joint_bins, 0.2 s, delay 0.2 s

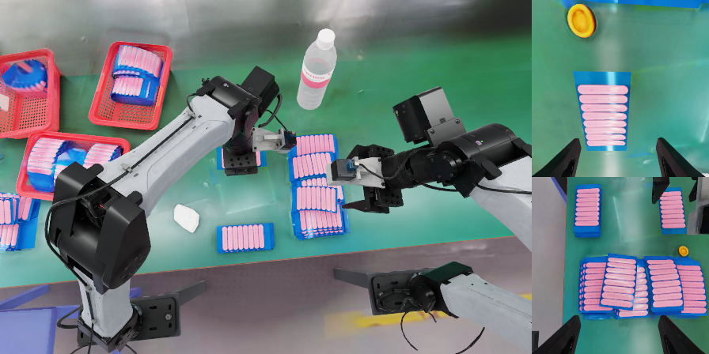R joints 16 75 55 -58 -33 -68, 214 -154 139, 2 57 -82, 100 -5 -1, 72. L joints -39 126 101 -66 0 51, 324 44 48, 0 0 -100, -100 1 0, 71. Camera 101 12 700, 25 -2 -97, -10 -100 0

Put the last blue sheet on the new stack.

128 128 128 128 128 128 194 129 131 130 129 128 129 193
